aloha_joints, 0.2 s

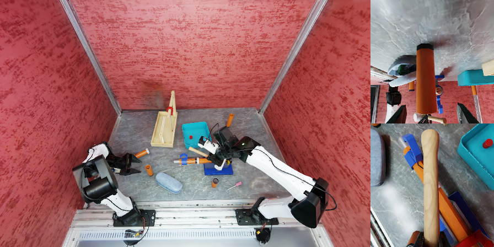R joints 39 78 72 -55 -10 -18, 238 -73 194, 25 42 -87, 86 -51 0, 15. L joints 31 96 59 -77 43 -54, 231 308 99, 9 -74 -67, 100 8 4, 53. Camera -116 51 888, 64 0 -77, -1 -100 0
[0.543, 1.668, 1.028, -1.342, 0.753, -0.944, 0.57, 0.685, 1.368, 1.252, -0.964, -0.176, -0.314, 0.16]

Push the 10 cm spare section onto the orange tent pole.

[0.540, 1.643, 1.035, -1.394, 0.743, -0.971, 0.58, 0.685, 1.368, 1.252, -0.964, -0.176, -0.314, 0.00]
